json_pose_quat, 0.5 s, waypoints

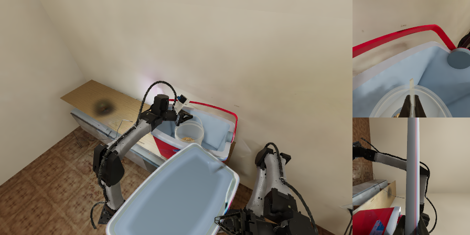R -47 -109 359, 17 98 2, 2 -2 100, 15. L 407 -45 316, 25 -91 -32, -92 -32 21, 5. Camera -100 -1 871, 67 4 -74, 4 -100 -2
{"right": {"position": [-0.047, -0.109, 0.359], "rotation": [0.055, 0.068, 0.698, 0.711], "gripper": 0.015}, "left": {"position": [0.407, -0.045, 0.316], "rotation": [0.404, 0.696, -0.418, 0.421], "gripper": 0.005}}

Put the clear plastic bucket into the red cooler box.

{"right": {"rotation": [0.055, 0.069, 0.698, 0.711], "gripper": 0.000}, "left": {"position": [0.410, -0.058, 0.279], "rotation": [0.441, 0.701, -0.409, 0.384], "gripper": 0.000}}
